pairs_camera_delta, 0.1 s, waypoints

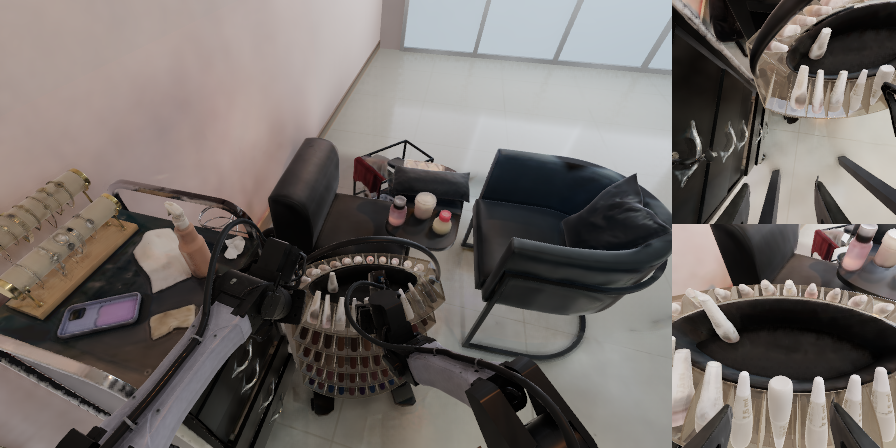R 92 200 841, -14 -21 97, 99 -12 12, 63. L -105 174 710, 8 28 96, 99 12 -12, 42. Camera 1111, -2 -70 -71

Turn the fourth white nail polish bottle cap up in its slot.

R: position x=-3 y=-13 z=+1 rotation rx=+1.1 ry=-0.5 rz=+3.2 grip=+1 | L: position x=-3 y=-4 z=-8 rotation rx=+1.6 ry=+0.6 rz=-0.6 grip=-1
